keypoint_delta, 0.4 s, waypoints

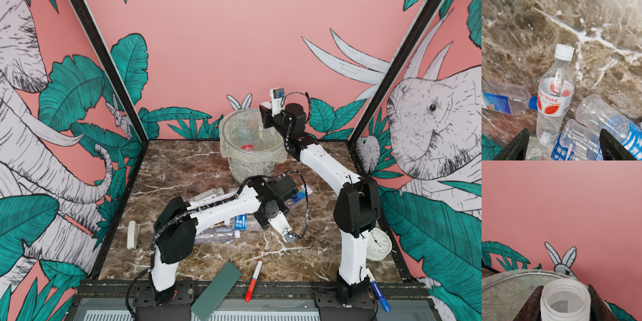R 102 517 701, -40 4 92, 92 1 40, 40. L 126 746 341, 26 95 15, -81 30 -50, 65. Camera 884, 0 77 64, 100 -1 0

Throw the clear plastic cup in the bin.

R498536508485496492512496505 L553534469482496501488515462
